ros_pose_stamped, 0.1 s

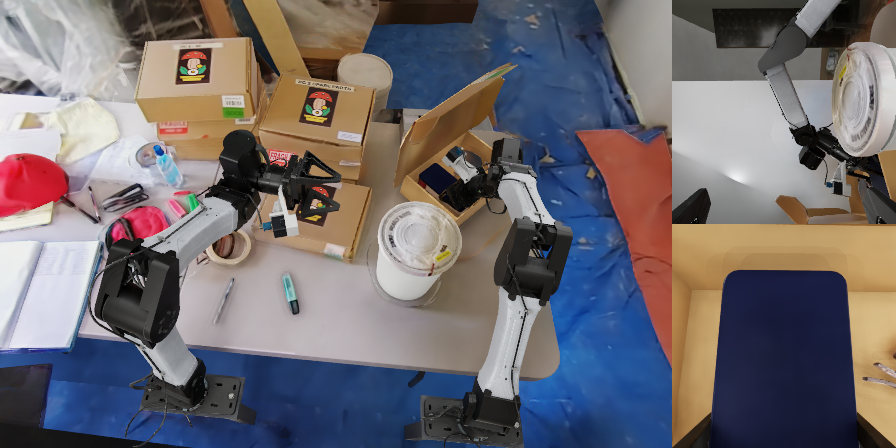R 569 -281 46, 42 42 -80, 71 -71 0, 76. L 345 29 307, -15 -99 0, 1 0 -100, 94. Camera -81 -5 916, 50 3 -86, 9 -100 2
right_pose: {position: {x: 0.5690, y: -0.2808, z: 0.0457}, orientation: {x: -0.877, y: -0.364, z: -0.289, w: 0.120}}
right_gripper: {position: 0.0756}
left_pose: {position: {x: 0.3445, y: 0.0289, z: 0.3071}, orientation: {x: -0.056, y: -0.704, z: 0.706, w: 0.050}}
left_gripper: {position: 0.0938}

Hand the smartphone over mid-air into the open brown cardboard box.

right_pose: {position: {x: 0.5690, y: -0.2807, z: 0.0454}, orientation: {x: -0.877, y: -0.364, z: -0.289, w: 0.120}}
right_gripper: {position: 0.0620}
left_pose: {position: {x: 0.3445, y: 0.0288, z: 0.3071}, orientation: {x: -0.056, y: -0.704, z: 0.706, w: 0.050}}
left_gripper: {position: 0.0946}
